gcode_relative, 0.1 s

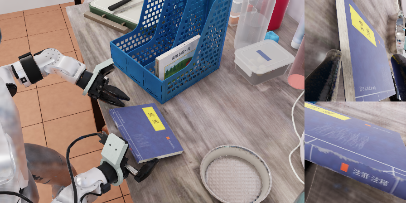R 288 -87 32, 95 23 -22, 26 -96 12, 78. L 316 65 65, 61 -64 -47, 10 -53 84, 47. Camera 68 -498 706, 36 59 -72, 86 -52 0

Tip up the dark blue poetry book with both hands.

T1 G91 G1 X0.0 Y0.0 Z0.0 A0.0 B0.0 C0.0 S76.9
T2 G91 G1 X-3.8 Y3.2 Z-2.6 A-3.2 B1.4 C2.1 S50.6
